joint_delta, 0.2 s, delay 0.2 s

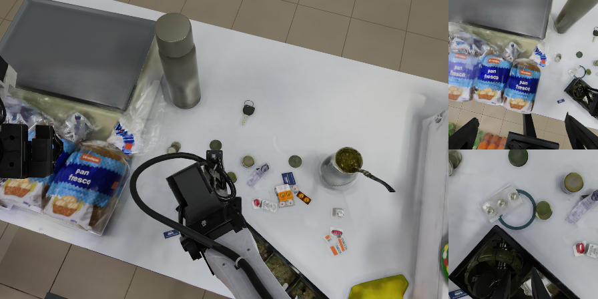R joints 46 107 68 -31 13 28, 308 63 53, 39 10 -91, 28 -96 2, 20. L joints 28 79 98 -85 7 12, 254 323 309, 42 9 -90, 25 -97 2, 92. Camera 153 -4 782, 35 11 -93, 30 -96 0

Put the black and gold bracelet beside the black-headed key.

R502497496498496504499
